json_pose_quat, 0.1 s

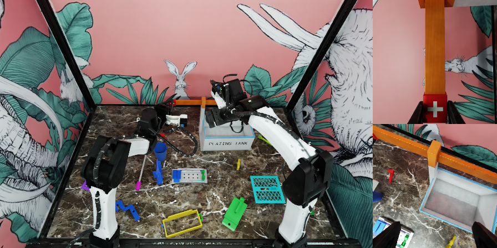R 443 -92 252, 58 21 -79, 39 -92 4, 93. L 544 106 221, 91 -42 0, 1 3 -100, 28. Camera -136 48 887, 64 -1 -76, 0 -100 1
{"right": {"position": [0.443, -0.092, 0.252], "rotation": [0.047, -0.926, -0.196, -0.321], "gripper": 0.093}, "left": {"position": [0.544, 0.106, 0.221], "rotation": [0.389, -0.369, 0.604, -0.590], "gripper": 0.028}}

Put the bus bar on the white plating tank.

{"right": {"rotation": [0.047, -0.925, -0.195, -0.321]}, "left": {"position": [0.540, 0.085, 0.215], "rotation": [0.376, -0.367, 0.608, -0.596], "gripper": 0.027}}
